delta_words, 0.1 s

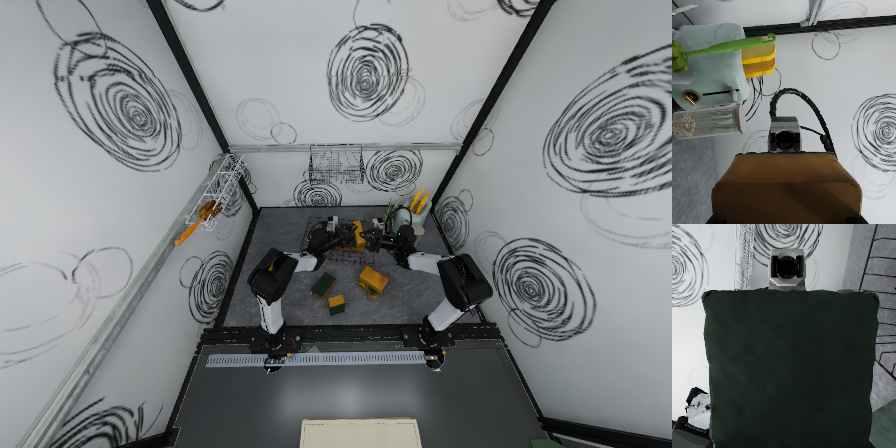R 103 662 470, -98 1 20, 3 99 11, 52. L 87 658 513, 88 -8 47, -2 -99 -12, 53. Camera 889, 0 77 64, 100 0 0

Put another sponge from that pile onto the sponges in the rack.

R left 3 up 4 away 3 tipaway 0 close 33 L up 2 near 1 cw 1 close 34
